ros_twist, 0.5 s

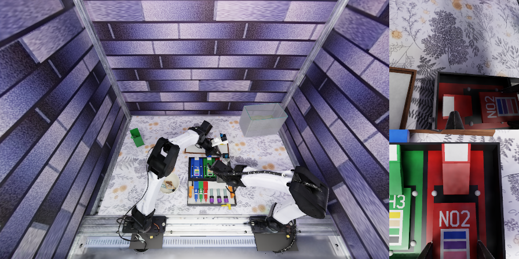R 234 -97 53, 52 -1 -86, -1 -100 1, 43. L 342 -81 85, -20 -74 -64, -96 2 28, 0. Camera -143 68 886, 65 0 -76, 0 -100 0

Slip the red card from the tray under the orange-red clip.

right_twist: {linear: {x: 0.009, y: -0.003, z: -0.009}, angular: {x: -0.02, y: 0.02, z: 0.00}}
right_gripper: {position: 0.032}
left_twist: {linear: {x: -0.006, y: -0.027, z: -0.038}, angular: {x: 0.00, y: 0.00, z: 0.00}}
left_gripper: {position: 0.000}
